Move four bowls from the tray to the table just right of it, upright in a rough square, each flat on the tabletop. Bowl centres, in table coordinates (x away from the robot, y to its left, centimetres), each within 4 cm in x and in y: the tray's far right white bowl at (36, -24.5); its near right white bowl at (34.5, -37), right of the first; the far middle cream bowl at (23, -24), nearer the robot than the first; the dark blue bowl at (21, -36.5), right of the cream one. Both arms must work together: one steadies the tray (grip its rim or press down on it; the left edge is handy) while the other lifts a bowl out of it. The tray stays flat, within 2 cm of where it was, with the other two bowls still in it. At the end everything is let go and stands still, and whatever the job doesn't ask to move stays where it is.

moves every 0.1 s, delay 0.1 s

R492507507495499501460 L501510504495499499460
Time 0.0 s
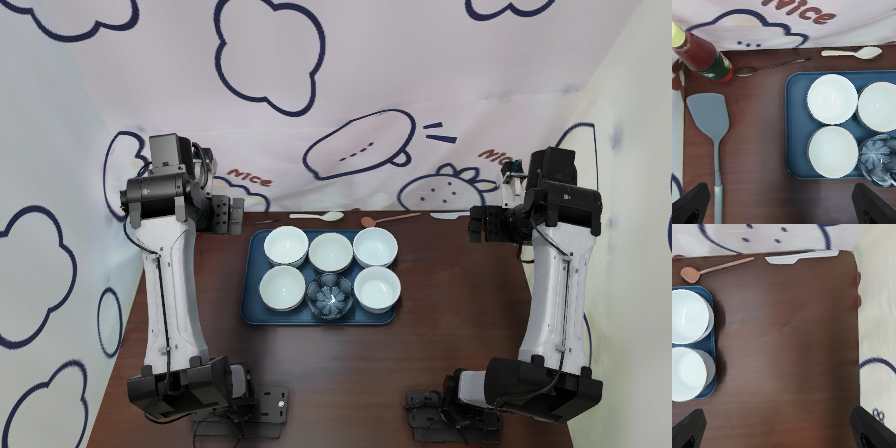C555 R584659358501589545600502494095 L446655362501588548600500498095

R484514513490499503460 L502519507489498497460
R471525523486498504464 L503534513485497496460
R465531528485500504485 L504542516483495495460
R458536532485501504492 L505549518484495495460
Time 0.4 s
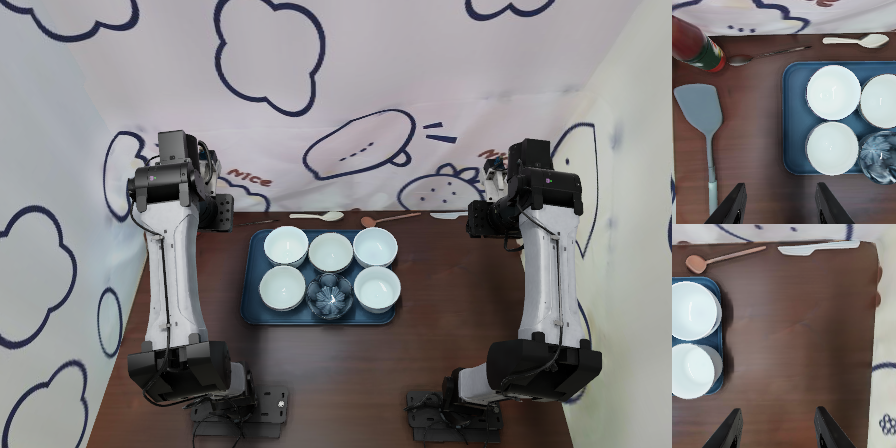C555 R578665364497594535600504499044 L446662365503592538600497498037

R456537536485503504500 L506555521484494495473
R455539540486504504500 L506559524484494495490
R454541542486504504500 L506559525485494495500
R456545539487504504500 L506560523486494495500
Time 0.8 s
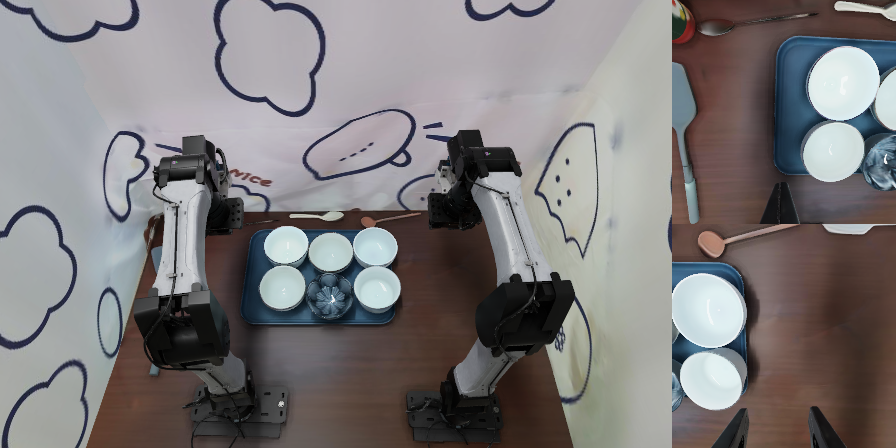C555 R562678375493598517600507501040 L448680371507598519600492504000

R456548536487503504500 L507560519486495495500
R465549525488503504500 L508555514487495495500
R472548518490502504500 L508551509489496495500
R482540509494502503500 L507540504494497496500
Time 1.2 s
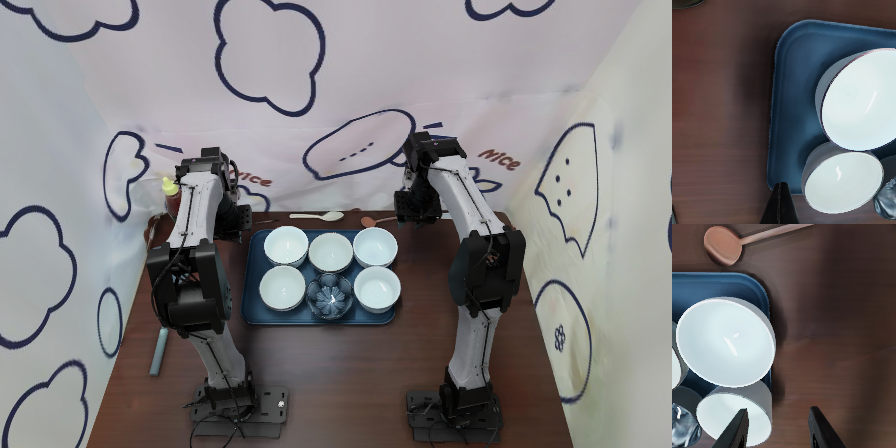C555 R549695385492600503600508499040 L449699376510599504599490509000

R488533505497502503500 L507531501497498497500
R492522501498501502500 L506518501499498497500
R494513500 L505510502
R495507500 L504506501
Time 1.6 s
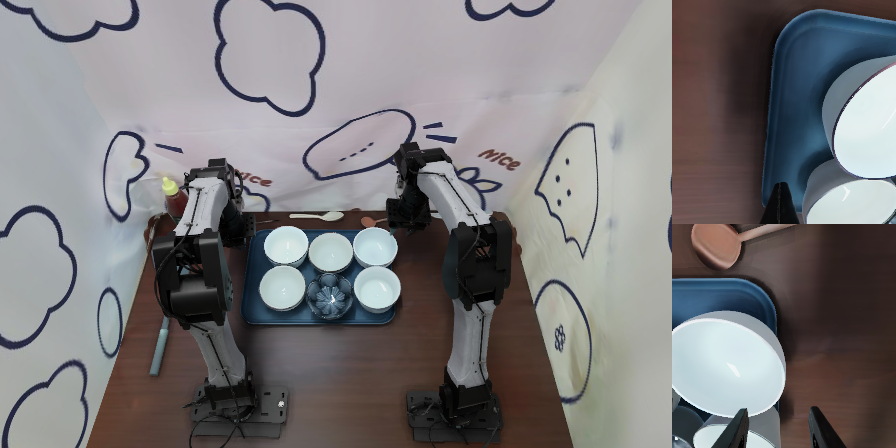C555 R547704387491600500600509497040 L450707377511599501599488511000

R495506497 L504506498498499498500
R495506496497500501500 L504506496497499498500
R496506495497500501500 L503505496497499498500
R496506495497500501500 L503503497
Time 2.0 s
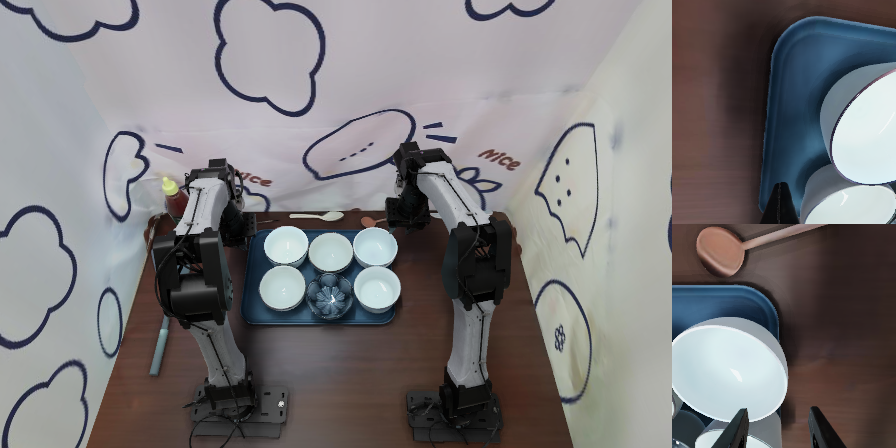C555 R546704388490600501599510498040 L450708378512599502598487512000

R498505496 L502501497
R499503498 L501500498
hold
hold
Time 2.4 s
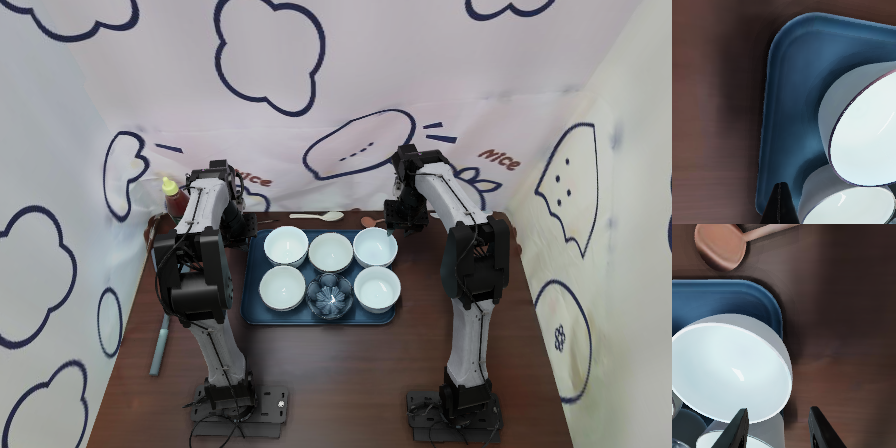C555 R546706387490599499599510497040 L451709377514599501598486513000

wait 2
R500503499 L501509497
R500507499 L501518494
R500513498 L503533490
R500515500 L503540491
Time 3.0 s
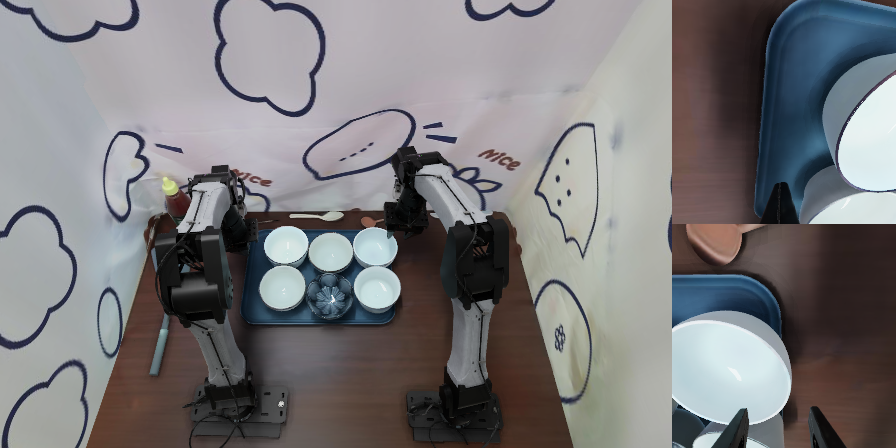C555 R546708386490599497599510497040 L451713374514599497598486513000

R499517501 L503537496505500501500
R498517503 L502530502507500501500
R498516504503500500500 L501518509508500501500
R498515505504500500500 L500511511508500501500
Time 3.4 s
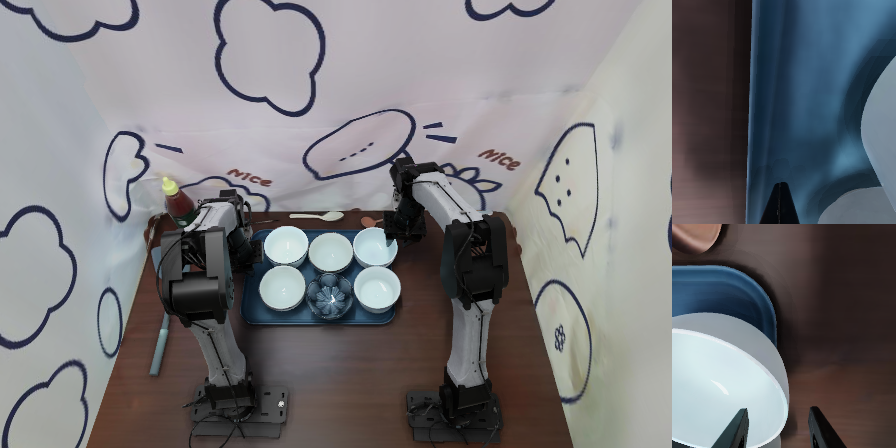C555 R546715384490599496599510497040 L453726368514599494598486513000

R498513505503500500500 L499507510506500501500
R498512504 L499507507505500501500
R499507505 L499508504503500501500
R499505504 L499509502
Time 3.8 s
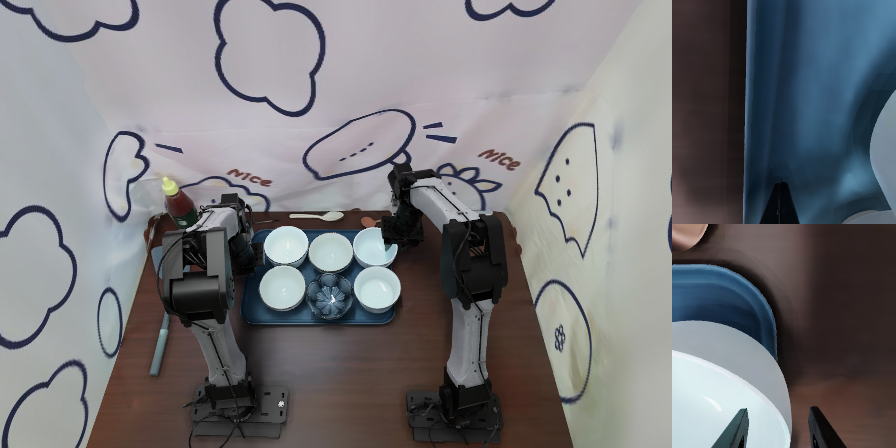C555 R545719384490599496599510497040 L453729369514599498598486512000

R500504503502500500460 L499507503
R500502502501500500460 L499506503
R500501501501500500483 L499507503
R500500502501500500494 L499506503
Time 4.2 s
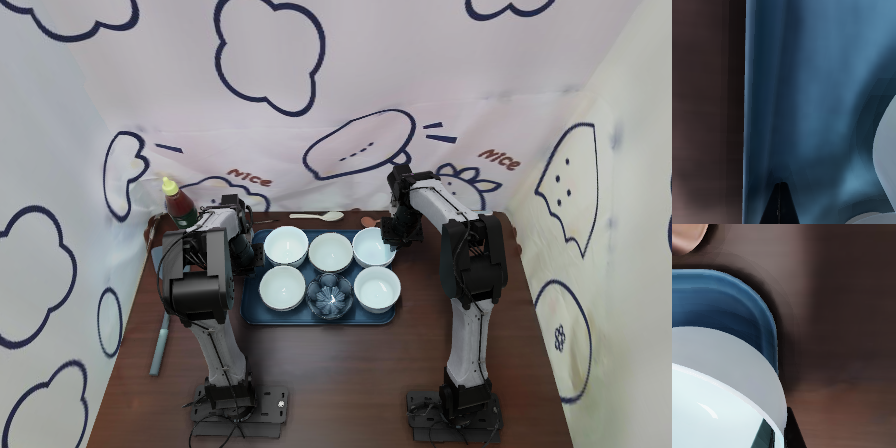C555 R545720384490599497599510497007 L453730369514599498598486512000

R500500502501500500494 L499506503
R500500502501500500494 L499506503
R500493502 L499506503
R500485502 L499507503
R501471502 L499506503
R502456504 L499506503
R521454509 L497507503
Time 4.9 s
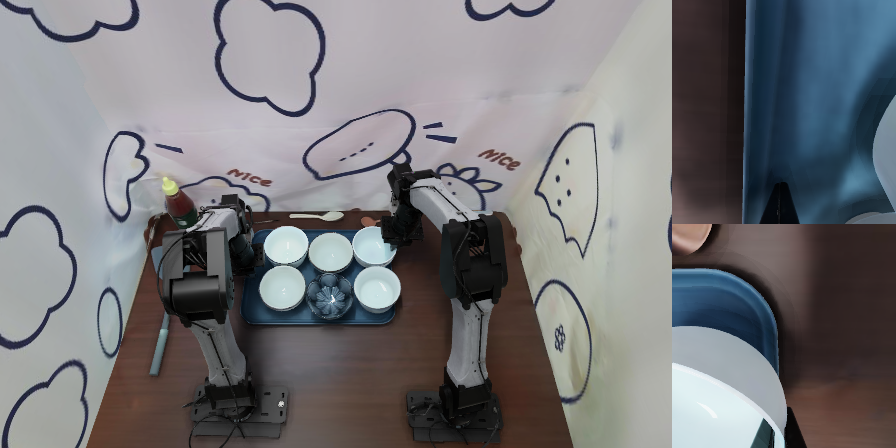C555 R545718385490599497599510497007 L453730369514599498598486512000

R540459512 L495506503
R557477511 L493506503
R566492512 L492506503
R551510506497497500494 L491506503
